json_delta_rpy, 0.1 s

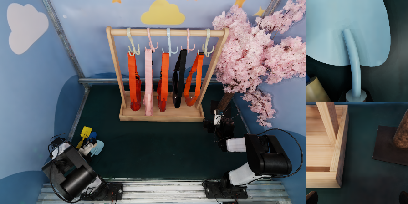R 375 -324 70, 88 -2 -47, -3 -100 -1, 96. L 160 421 14, 22 -13 -97, -50 -87 0, 20. Camera -129 62 870, 64 -1 -77, -1 -100 1

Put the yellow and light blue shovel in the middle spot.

{"left": {"position": {"x": 0.7, "y": -3.3, "z": 10.9}, "rotation": {"roll": -0.1, "pitch": 0.2, "yaw": 0.1}, "grip": 0.00}}
